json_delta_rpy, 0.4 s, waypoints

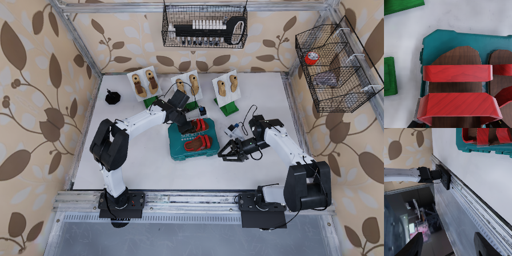R 150 -130 182, -23 88 -42, 6 -42 -91, 60. L 333 -3 105, 13 -48 -87, -97 -25 -1, 63. Camera -122 -27 947, 47 3 -88, 1 -100 -2

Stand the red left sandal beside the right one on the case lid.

{"right": {"position": {"x": 0.0, "y": 0.0, "z": 0.1}, "grip": 0.64}, "left": {"position": {"x": -0.4, "y": -1.2, "z": -17.3}, "rotation": {"roll": 0.6, "pitch": 0.2, "yaw": 0.0}, "grip": 0.23}}
